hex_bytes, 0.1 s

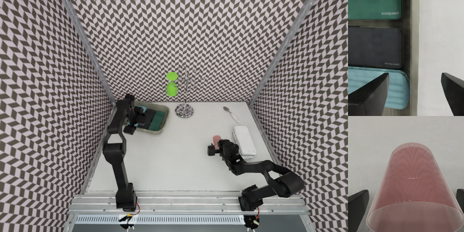R 291 839 456, -5 52 85, 100 -1 7, 86. L -252 762 561, 4 98 19, -26 20 -95, 50. Camera 877, 0 77 64, 100 1 0

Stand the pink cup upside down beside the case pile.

83E80080881561280700A80080080080080080067E
